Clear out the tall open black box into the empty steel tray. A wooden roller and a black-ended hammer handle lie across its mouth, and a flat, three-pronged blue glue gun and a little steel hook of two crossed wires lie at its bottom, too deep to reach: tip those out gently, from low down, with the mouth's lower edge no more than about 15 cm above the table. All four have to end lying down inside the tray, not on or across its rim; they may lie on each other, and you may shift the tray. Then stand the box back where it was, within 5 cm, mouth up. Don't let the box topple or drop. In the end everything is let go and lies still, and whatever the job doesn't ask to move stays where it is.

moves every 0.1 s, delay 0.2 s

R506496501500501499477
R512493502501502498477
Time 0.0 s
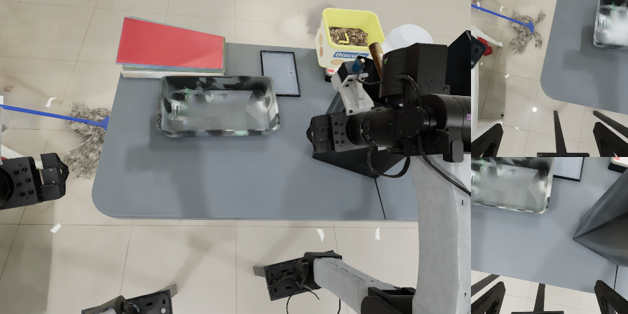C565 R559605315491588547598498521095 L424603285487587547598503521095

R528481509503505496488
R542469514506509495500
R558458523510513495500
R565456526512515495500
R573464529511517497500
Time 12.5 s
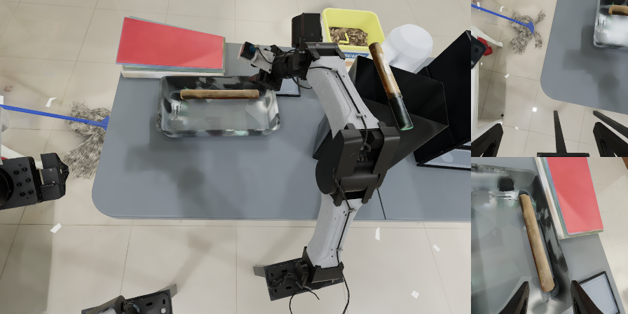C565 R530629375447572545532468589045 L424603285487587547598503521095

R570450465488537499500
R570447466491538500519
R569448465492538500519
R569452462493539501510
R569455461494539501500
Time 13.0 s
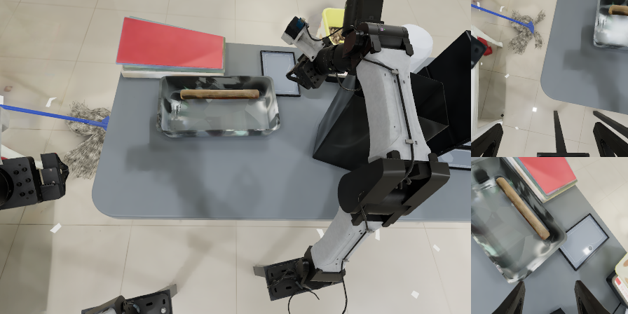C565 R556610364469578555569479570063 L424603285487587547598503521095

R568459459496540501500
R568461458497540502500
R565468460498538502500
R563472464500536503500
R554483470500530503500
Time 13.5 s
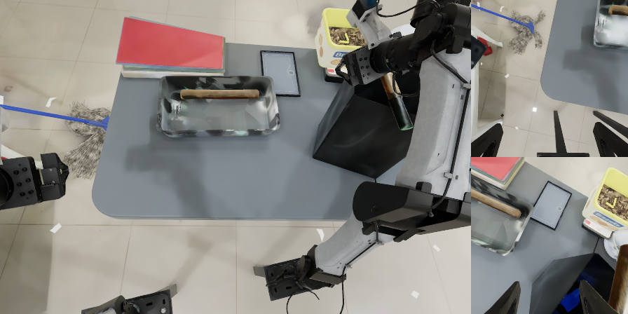C565 R582595352494579561594484531063 L424603285487587547598503521095

R545489475500524502500
R532492483501516500500
R523491489502511498500
R515490494503507497500
R510490495503505497500
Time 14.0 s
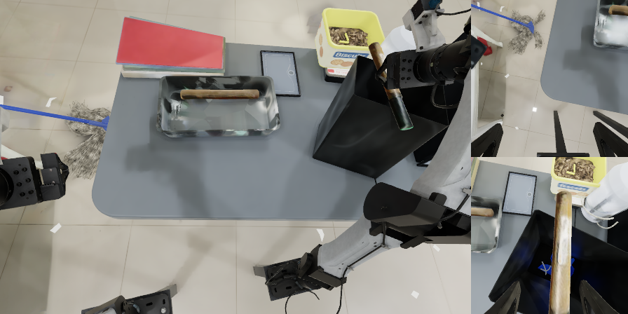C565 R595593345504581558599488509063 L424603285487587547598503521095

R509490496503504497500
R508490496503503497500
R508489497503503497500
R508489497503503496500
R507491498503503497500
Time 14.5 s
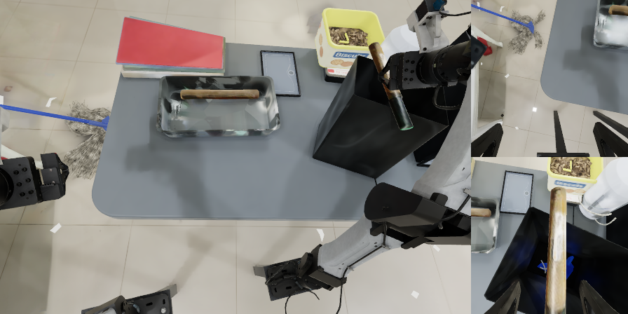C565 R596593345505581558599489508063 L424603285487587547598503521095

R505496499502502498500
R503498500
R502500502
R501502503
R501503503
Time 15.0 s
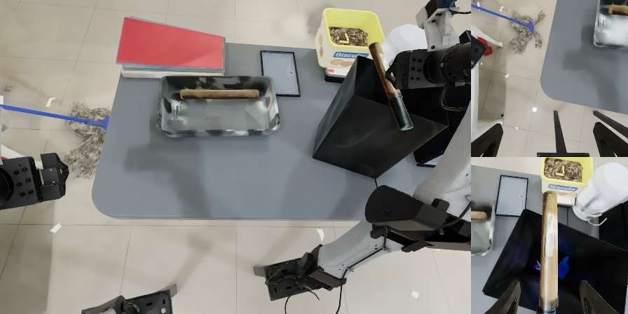C565 R598590344509579561599485505063 L424603285487587547598503521095

R500503502
R500503501
R500502501
hold
hold
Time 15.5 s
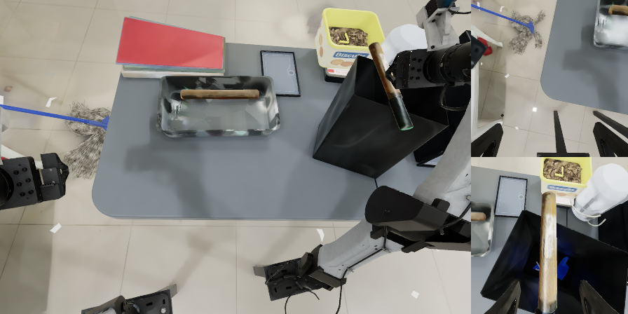C565 R598590344509579561599485505063 L424603285487587547598503521095

R505503510502501499500
R510504519505502498500
R510520524504502498500
R507533524502502499500
R502532513499501500500
R498520506499500500500
R496501503502499499460
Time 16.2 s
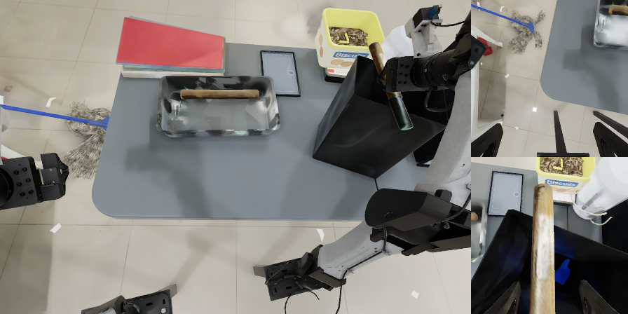C565 R601605350509582556599488502063 L424603285487587547598503521095

R495493501503499498460
R494491500503499498460
R494491499503499499475
R494491499503499499476
R494491499503499499476
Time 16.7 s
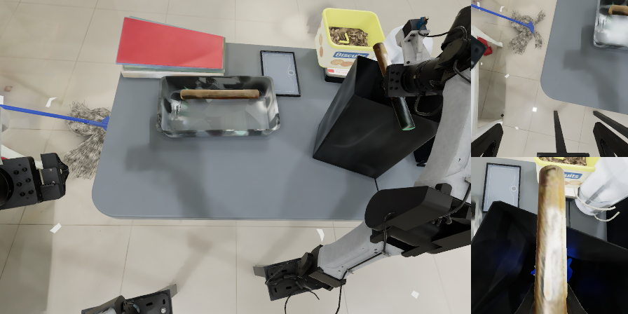C565 R602607350509582556599487502025 L424603285487587547598503521095

R495491500502499499476
R497487501503499499490
R500485501
R501476501
R501470501502500499490
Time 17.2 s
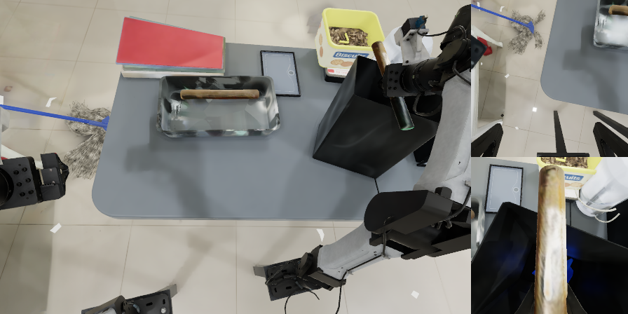C565 R600605350509581558599487503025 L424603285487587547598503521095

R501478502
R501495501496500502490
R500512500492500503490
R500519500492500504490
R501518501493500503490
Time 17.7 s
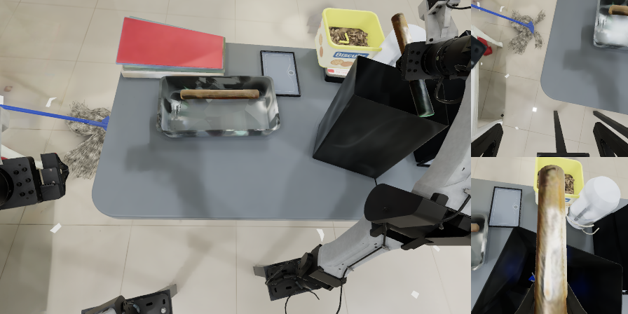C565 R600590350512576564599483502025 L424603285487587547598503521095

R502514503495500502490
R502513504496500502490
R502512505496500502490
R502511505497500501490
R502506503
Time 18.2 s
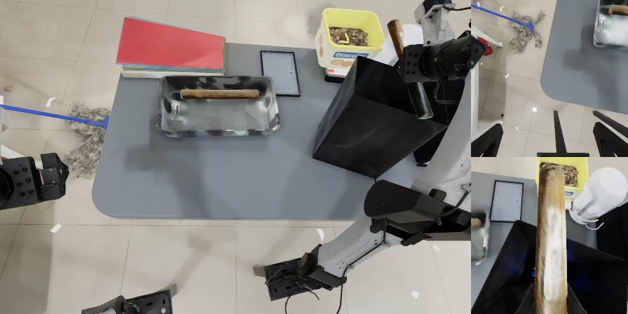C565 R600593349510579561599485502025 L424603285487587547598503521095

hold
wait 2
R493500500499497499490
R486500499498495499490
R467498502498489497490
R452496506498484495490
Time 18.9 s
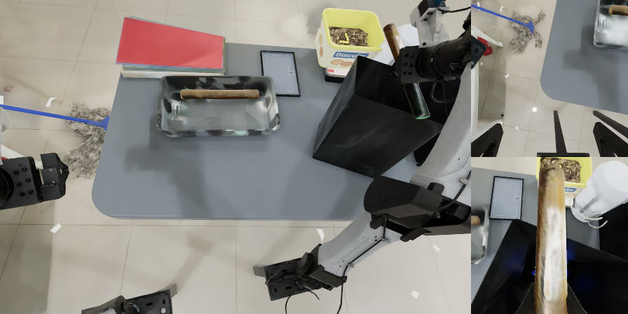C565 R598595350509580559599486505025 L424603285487587547598503521095

R434495511499478493490
R423494514500474492490
R419499519502470493490
R419506522503468494490
R422519526502466495490
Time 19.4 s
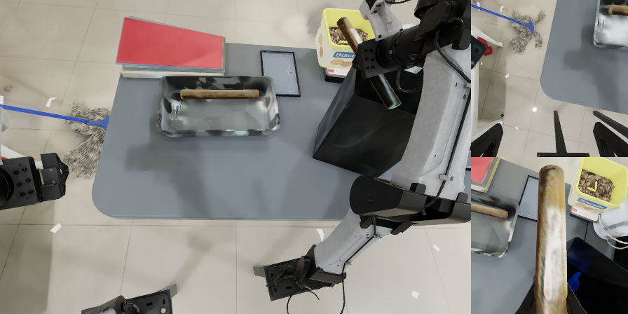C565 R567593355494580559591479537025 L424603285487587547598503521095

R423528531503463497490
R427538532503461498490
R430543532504460499490
R434545531506459500490
R435545530508459502490
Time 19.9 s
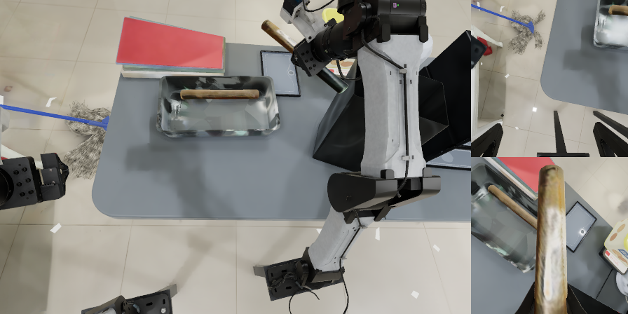C565 R540605363474581552567477570025 L424603285487587547598503521095

R436548527510459503490
R437550525511459504490
R438553524512459505490
R439554523514460506490
R444560522514464506490
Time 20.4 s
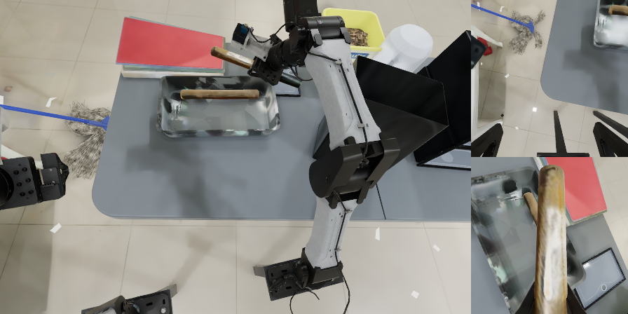C565 R517627373451578538528473592025 L424603285487587547598503521095

R448564520515467506490
R460569516511476506490
R472573513507485505490
R485567503502492504490
R493558498500495503490
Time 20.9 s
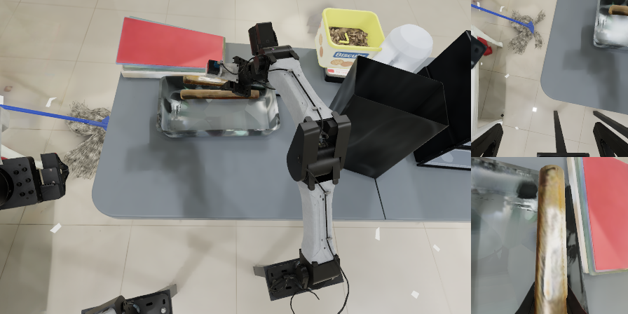C565 R500659379438574526497464593025 L424603285487587547598503521095

R496540493498496503490
R496528491497496503490
R496515492498497503490
R496509492498497503490
R496507492498497503490
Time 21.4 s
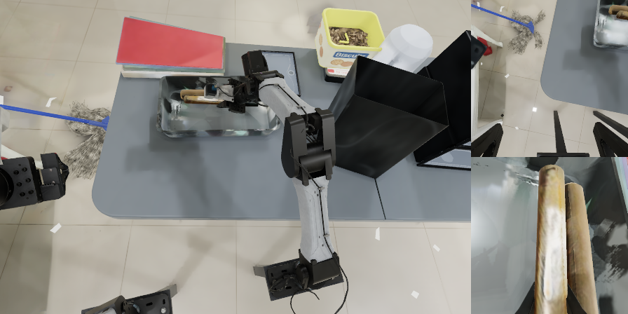C565 R500673378438575524496466594025 L424603285487587547598503521095

R496505493498497503490
R496505492498497503490
R497505492497497503490
R497505493497497502490
R498502495498498502490
